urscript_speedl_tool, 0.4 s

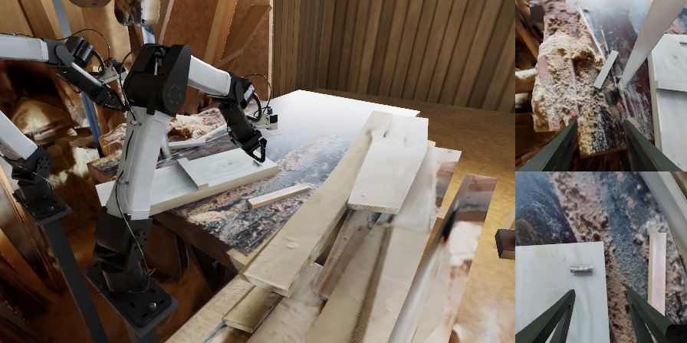R -7 397 830, 39 90 21, 49 -1 -87, 72. L -459 286 971, 50 75 44, 62 3 -78, 62. Camera 485, 0 48 88, 100 0 0

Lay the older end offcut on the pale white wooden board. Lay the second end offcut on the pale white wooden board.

speedl(in_tool([-0.012, 0.075, 0.014, 0.00, -0.13, -0.01]), a=5) # right
rq_move(53) # right
speedl(in_tool([-0.003, -0.042, 0.107, -0.11, -0.24, 0.17]), a=5) # left
rq_move(82) # left
